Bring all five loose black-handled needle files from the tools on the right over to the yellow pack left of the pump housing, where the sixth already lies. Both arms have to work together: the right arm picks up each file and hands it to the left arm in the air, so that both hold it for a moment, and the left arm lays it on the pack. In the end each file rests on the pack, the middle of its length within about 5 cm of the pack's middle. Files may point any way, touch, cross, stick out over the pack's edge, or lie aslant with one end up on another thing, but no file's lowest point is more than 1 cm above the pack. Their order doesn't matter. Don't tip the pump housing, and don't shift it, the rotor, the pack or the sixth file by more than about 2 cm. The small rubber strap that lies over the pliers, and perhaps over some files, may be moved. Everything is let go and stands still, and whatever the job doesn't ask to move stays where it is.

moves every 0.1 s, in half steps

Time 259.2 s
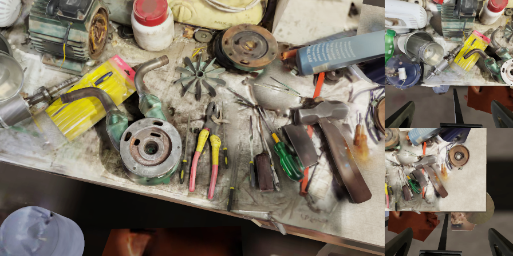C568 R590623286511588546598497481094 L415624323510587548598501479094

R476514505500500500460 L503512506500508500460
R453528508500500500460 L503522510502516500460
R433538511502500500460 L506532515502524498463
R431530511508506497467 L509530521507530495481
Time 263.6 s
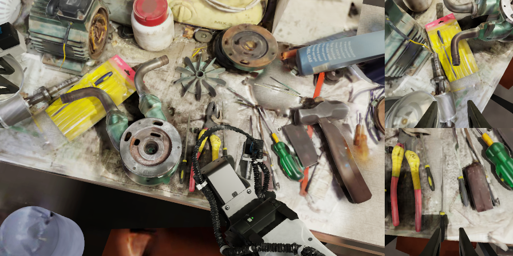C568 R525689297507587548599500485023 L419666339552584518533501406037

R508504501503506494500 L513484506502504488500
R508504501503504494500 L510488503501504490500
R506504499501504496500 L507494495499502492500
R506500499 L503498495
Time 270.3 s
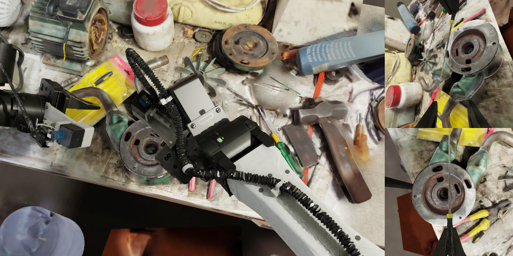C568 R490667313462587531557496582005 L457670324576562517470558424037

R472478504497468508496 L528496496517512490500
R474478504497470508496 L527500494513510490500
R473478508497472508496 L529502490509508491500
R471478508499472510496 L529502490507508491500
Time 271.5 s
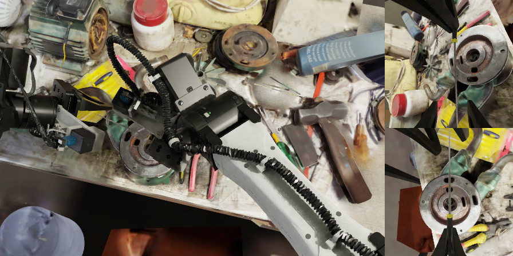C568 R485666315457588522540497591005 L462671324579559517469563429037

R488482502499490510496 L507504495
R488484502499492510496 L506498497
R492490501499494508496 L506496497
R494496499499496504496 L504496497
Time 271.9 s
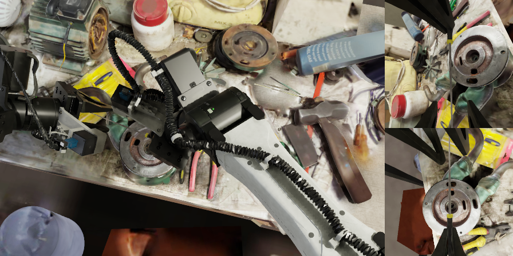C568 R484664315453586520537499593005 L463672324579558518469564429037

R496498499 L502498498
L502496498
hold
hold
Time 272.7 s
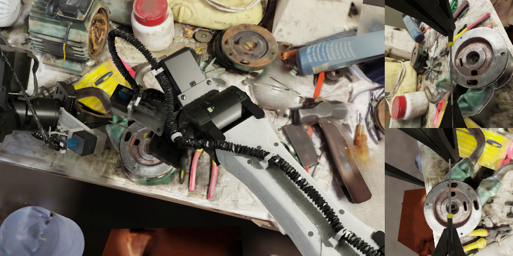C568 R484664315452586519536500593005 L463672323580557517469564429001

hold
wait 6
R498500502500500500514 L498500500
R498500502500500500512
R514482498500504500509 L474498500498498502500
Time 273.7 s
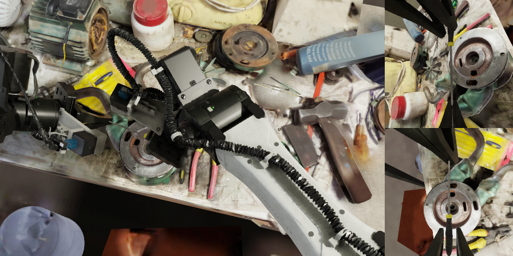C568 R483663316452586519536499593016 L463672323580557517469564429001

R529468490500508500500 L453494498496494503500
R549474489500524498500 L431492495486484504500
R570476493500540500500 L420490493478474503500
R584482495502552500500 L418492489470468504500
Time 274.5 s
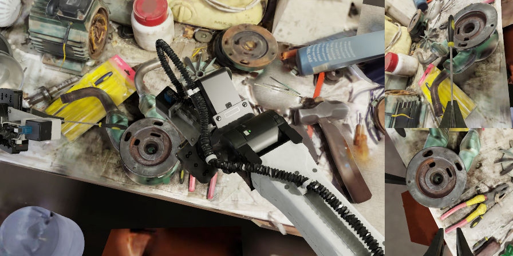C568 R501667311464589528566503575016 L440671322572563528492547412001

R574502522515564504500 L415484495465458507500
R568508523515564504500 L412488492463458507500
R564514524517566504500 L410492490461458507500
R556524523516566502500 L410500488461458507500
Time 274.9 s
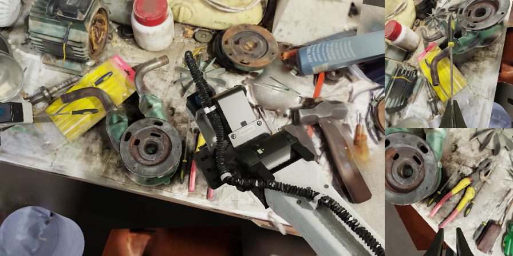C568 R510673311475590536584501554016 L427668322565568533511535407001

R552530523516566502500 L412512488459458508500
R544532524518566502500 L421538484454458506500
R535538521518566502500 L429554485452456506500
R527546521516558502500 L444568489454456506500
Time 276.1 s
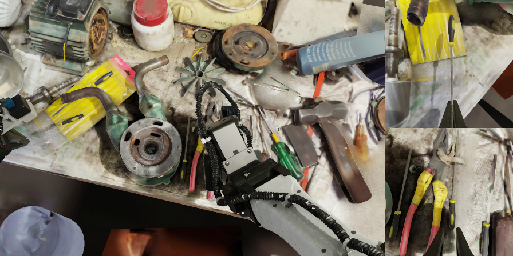C568 R519692314494588547599500512016 L419694320549583526550498413001

R510506501508506497500 L542532557499490508500
R508504499506506497500 L551516564501492508500
R504500499 L531512552501490506500
R501496504 L522506556501488506500
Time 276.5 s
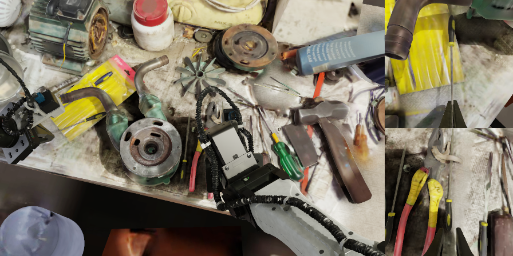C568 R520693314497587549599498510016 L429698324549584524549496413001

R500496502 L520500560503488508500
L522500562505490507500
L521502552505492507500
L512504547503492508500
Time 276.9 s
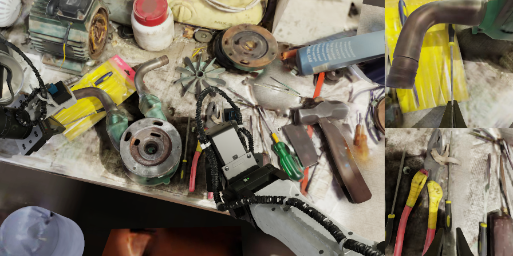C568 R520693314497587550600498509016 L434698328549584525550497413001

L508506545503492508500
L506504546505494507500
L504504544505494507500
L504504542505494507500
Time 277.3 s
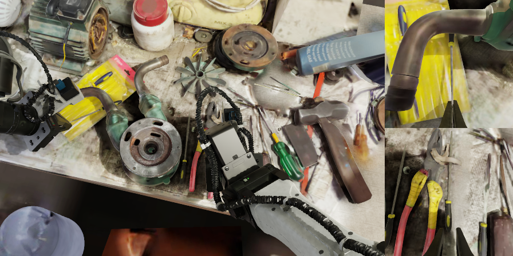C568 R520693314497587550600498509016 L437698331549584525550496414001

L504504542505494507500
L506504542505494507500
L501504538505494507500
L497502537505494507500
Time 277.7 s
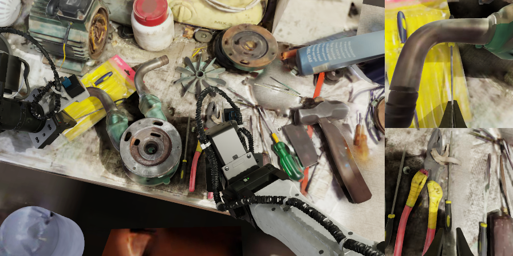C568 R520693314497587550600498509016 L439699332548584525551496414001

L492502533505494507500
L490502534505494507500
L490502532505496507500
L492502531505496507500
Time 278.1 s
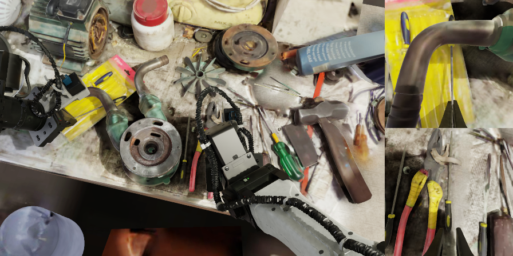C568 R520693314497587550600498509016 L439699334547584526552497414001

L491502525505496505500
L494502513
L497502505
L496502503
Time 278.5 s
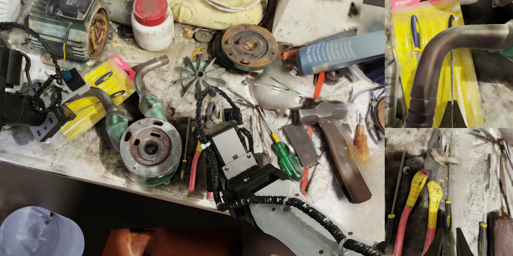C568 R520693314497587550600498509016 L438699336546584528553500415001

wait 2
L498504498
L499504496
L499502496
L499502496
L499502496
L499502496
L499502496
L499502496
L499502496
L499502496
L499502496
L499502496
L499502496
L499502496
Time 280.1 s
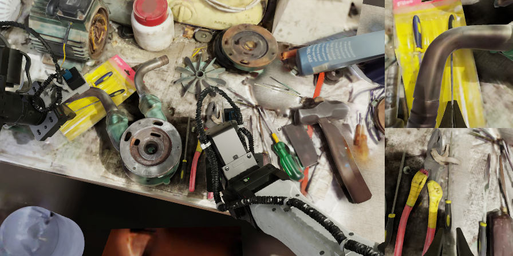C568 R520692314497587550600498509016 L438699337545584528553500415001

R499504504 L497496496500500500514
R497508508 L495490495500500498509
R497510510 L497488494501502496505
R497514510 L495482497
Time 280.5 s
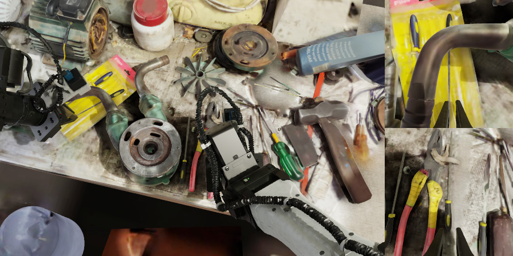C568 R520692314497587550600498509016 L438699336545585528553500415009

R496520513 L493476495503502494500
R496522513 L495472495505502493500
R496526513 L497466494505502491500
R496532513 L499460494507504491500
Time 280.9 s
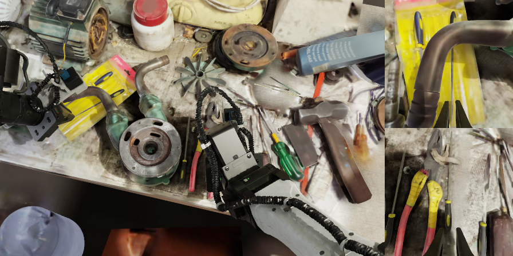C568 R520692314497586550600498509016 L437698336545585528554499416008

R496534513 L501462492507504491500
R495536511 L503460490507506489500
R497536510 L505460489508506487500
R497536510 L505462489506508487500
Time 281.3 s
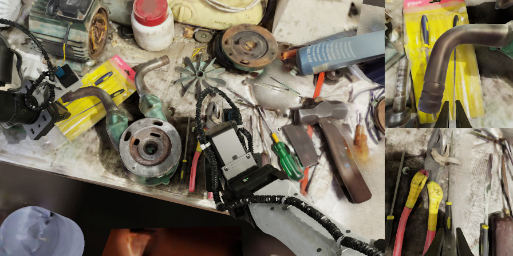C568 R519694314497586550600498509016 L436696336545584530555501417008

R497536508 L506462487506508487500
R499536508 L506462485506508487500
R497534508 L508460487506508487500
R497534508 L509464489506508487500
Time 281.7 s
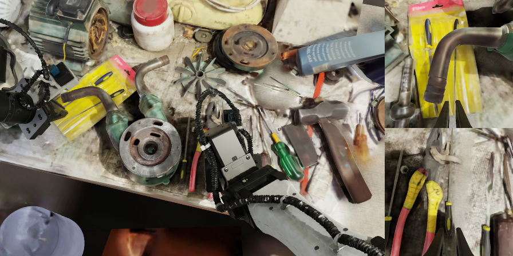C568 R519695314497586550600498509016 L435694336546583531556501417008

R497536508 L511472488505508489500
R497534508 L511476488505508489500
R497532508 L511476490505508489500
R497530508 L511476490507508489500
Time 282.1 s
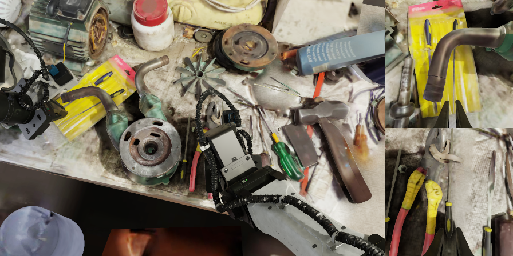C568 R519695314497586550600498509016 L435693336547583531555500417008

R497528508 L509476491507508491500
R497528508 L509480491505508491500
R499524506 L507488493503506494500
R499512504 L505496493
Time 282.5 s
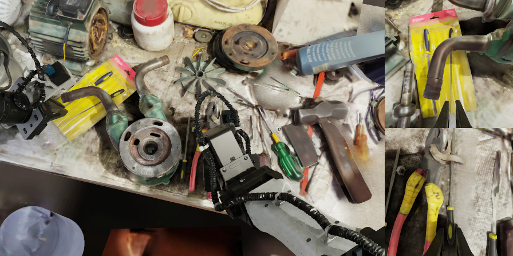C568 R519697315497586551600498509016 L436690335551580532553500415008

R500500500500500500500 L500500500500500500500
R500500500 L500500500500500500500
hold
hold
R502500500500500500484 L496478501500500500519
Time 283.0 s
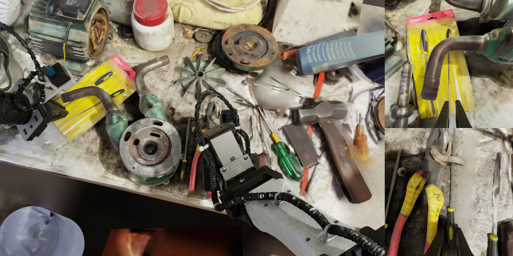C568 R519697316496586552600499509011 L437690334552580531552499415013

R500500500500500500484 L492458497500498502519
R502500486 L490440499506504501510
R502500471 L489426506514512500500
R507500459 L491426509518520500500
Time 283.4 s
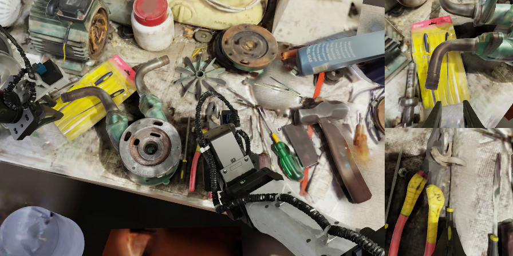C568 R519697315496585553600499510005 L435683333553579532550502413026

R507498445 L493434505520526501500
R508496436 L498438500522530501500
R511496436494502497496 L500440498524534501500
R514494438494504497496 L502438498526534500500
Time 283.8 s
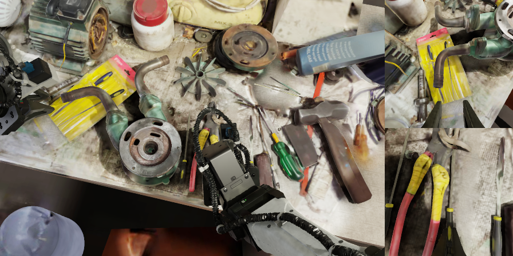C568 R518697309494584553599500512005 L433675333557575532538511408026

R516492439495504497496 L504436499528536500500
R516470453495506497496 L512438496528536500500
R514448468497506496496 L517440494530536498500
R512424484498492498496 L525448489528536498500
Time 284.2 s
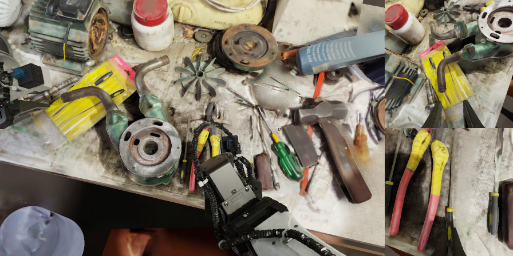C568 R519696302496587550599498512005 L434668331563571531521523405026

R503402495502476500496 L530454486528536498500
R489390508504462501496 L537462487528536500500
R480388515506452503496 L543468486530536500500
R472400516504446501496 L548480485530536498500
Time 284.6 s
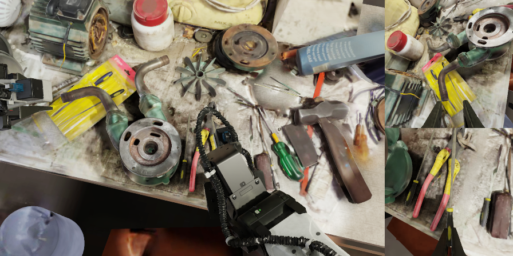C568 R517685303487586549596499528005 L438664329568567530506535407026

R465408513502444500496 L550492483528536498500
R454416514502442502496 L550506481526534498500
R446422515502440502496 L551508487530534498500
R442438518502440502496 L552504493532534498500
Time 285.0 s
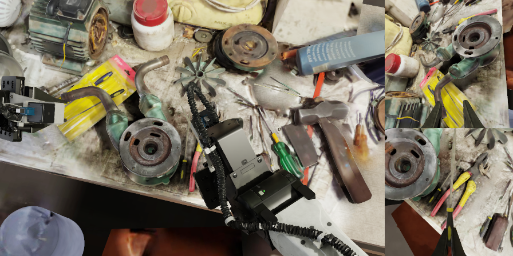C568 R509673307474585545585498553005 L445666324573564523490544411026

R440454518500442500496 L550502499534534497500
R440466516498442498496 L551504503534534497500
R438464517498442498496 L551508505534534497500
R439462514498444500496 L549512507530528498500
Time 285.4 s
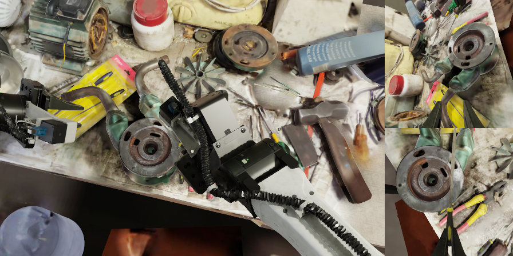C568 R498670311464586536568498573005 L452666322577560519476556421026

R445462510498448502496 L544516510524522499500
R454468502498454502496 L538518513518518498500
R471476496498468500496 L526516515512512498500
R475478493498472500496 L524514515506506499500
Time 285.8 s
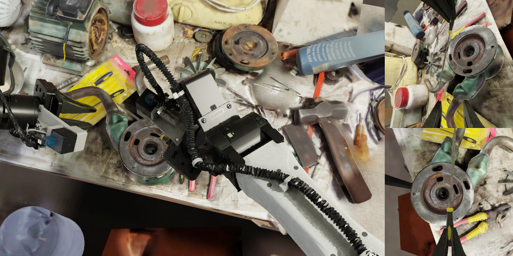C568 R492668314458586529553498584005 L456668323579559518470563428026

R477476493498476502496 L524514513
R476474499499476504496 L524516511
R476474499499478504496 L522520511
R476476499499480504496 L518522512
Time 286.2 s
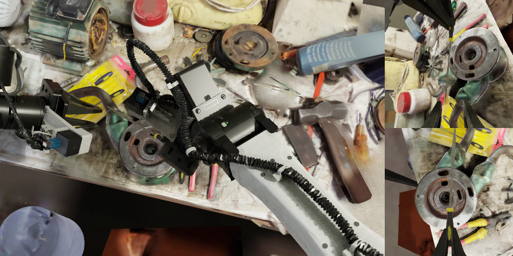C568 R489666315456586525546498589005 L459668322580557517468565431026

R475476497498480502496 L518522514
R477476497498480502496 L518522514
R483478496499484504496 L514520514
R489482491499488504496 L510518515496496503500
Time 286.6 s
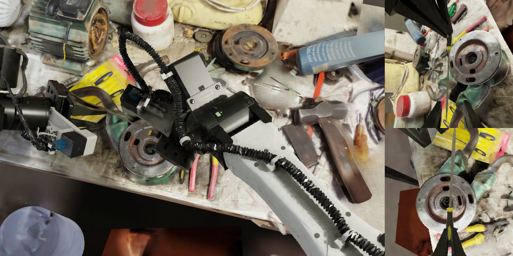C568 R487666316454586522540498591005 L461668322581557516468565431026

R492482489497492505496 L506518515496494503500
R493482491499494504496 L504518516496494503500
R493482493499494504496 L504518514498494502500
R493482495499494504496 L504518514496496503500
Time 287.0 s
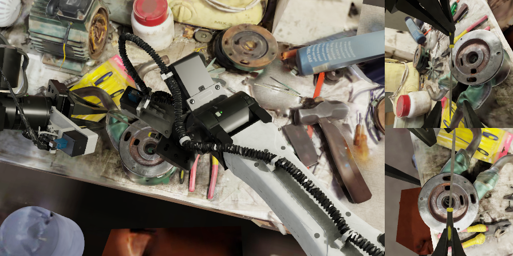C568 R487665316454586521539499592005 L461669323581557516469565431026

R494482497 L504516512497496505500
R495486497 L501510510
R497496496 L501500508
L501496506
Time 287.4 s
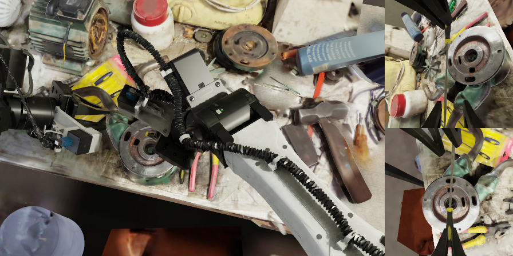C568 R486664315452585520537500593005 L461671323580558517469563429026

L501496504
L500494502
L500494502
L500494502
L500494502
L500494502
L500494502
L500494502
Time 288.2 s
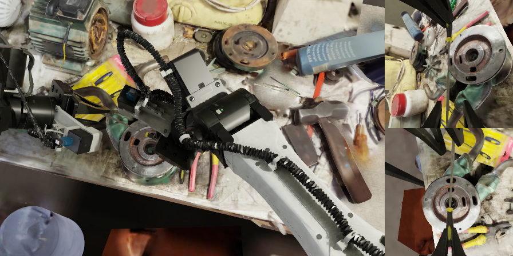C568 R486664315452586519537500593005 L461671324579558517469563429026

hold
hold
hold
hold
L500500498500500500474
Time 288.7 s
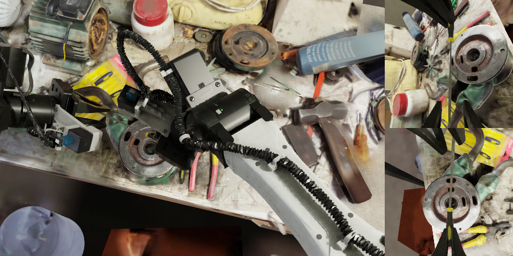C568 R486664315452586519537500593005 L462671324579558517469563429018

L500500498500500500474
L500500498500500500491
hold
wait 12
R498498502500502500518 L498502498
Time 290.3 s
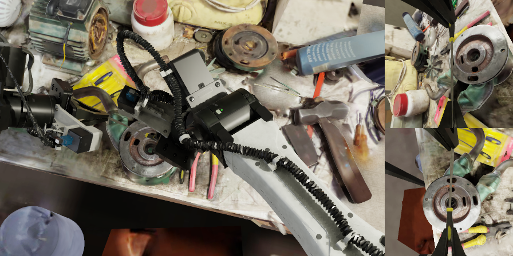C568 R486664315452586519537500593007 L462671324579558517469564430002

R498498502500502500518
R514480498500504500513 L473500494498498500499
R529462492 L450500491496494499499
R551466487500520500500 L427498486486482500499
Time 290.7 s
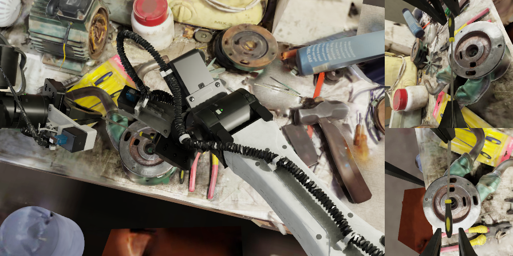C568 R486663315452586519537500593021 L457670325578559520471563428002

R572468480500534500500 L416498479478474499499
R590480478500548498500 L417498471471472498499
R593492485502554498500 L417500469467468496499
R588504492502556498500 L419504467463466495499
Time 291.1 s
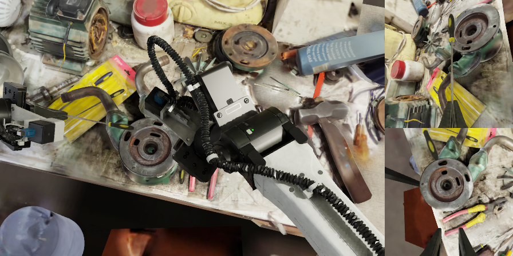C568 R498661311457586527554501584021 L442669323572563529486555417002

R588510496502558500500 L419502467463466495499
R589510498504560499500 L419500469463464495499
R589508498506560499500 L419494471463464495499
R585510499506560499500 L418488477465464497499
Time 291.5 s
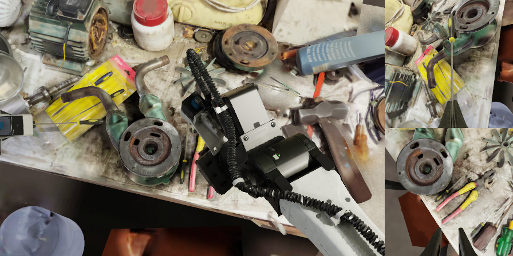C568 R509665308466587536574501567021 L428669319567567533507539408002

R585514499506560499500 L416488479467464498499
R583524499506560499500 L416502479466464499499
R580532497506560497500 L418518477464464499499
R572540498506560497500 L431544479461464497499
